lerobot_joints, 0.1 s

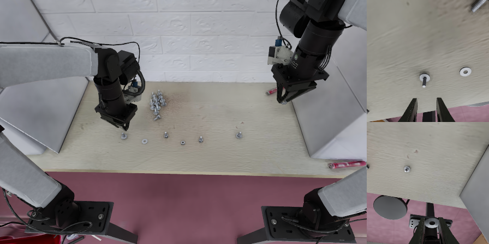R joints 13 92 90 -89 0 0, 263 -249 193, -1 -1 -100, 23 -97 1, 19. L joints -23 96 65 -63 -2 -2, 254 208 66, -4 6 -100, -37 -93 -4, 26. Camera -83 -5 556, 59 3 -81, 3 -100 -2
{"right_j1.pos": 13.0, "right_j2.pos": 91.6, "right_j3.pos": 89.9, "right_j4.pos": -89.3, "right_j5.pos": 0.2, "right_j6.pos": -0.4, "right_grip.pos": 20, "left_j1.pos": -23.2, "left_j2.pos": 95.9, "left_j3.pos": 65.3, "left_j4.pos": -62.9, "left_j5.pos": -2.5, "left_j6.pos": -2.0, "left_grip.pos": 29}

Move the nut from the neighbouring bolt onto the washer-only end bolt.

{"right_j1.pos": 13.0, "right_j2.pos": 91.6, "right_j3.pos": 89.9, "right_j4.pos": -89.3, "right_j5.pos": 0.2, "right_j6.pos": -0.4, "right_grip.pos": 15, "left_j1.pos": -29.7, "left_j2.pos": 96.3, "left_j3.pos": 74.3, "left_j4.pos": -67.8, "left_j5.pos": -1.6, "left_j6.pos": -0.9, "left_grip.pos": 28}
